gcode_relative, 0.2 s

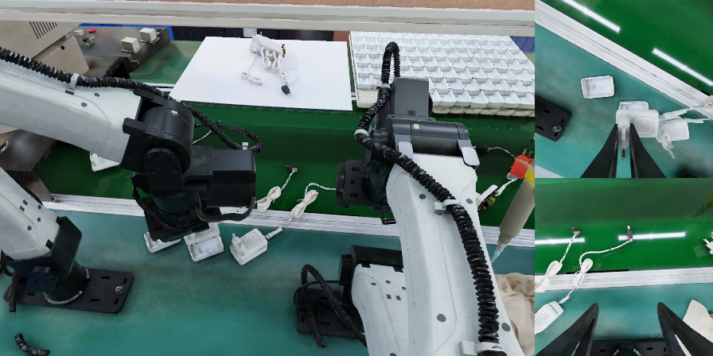R 155 -247 119, 50 -2 -87, -4 -100 0, 74. L 93 49 83, 30 15 -94, 48 -88 1, 13. Camera -227 -126 554, 68 8 -73, 11 -99 -2

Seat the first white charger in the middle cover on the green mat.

T1 G91 G1 X0.0 Y0.0 Z0.0 A0.0 B0.0 C0.0 S74.1
T2 G91 G1 X0.2 Y-0.3 Z-0.3 A0.0 B0.0 C0.0 S0.0
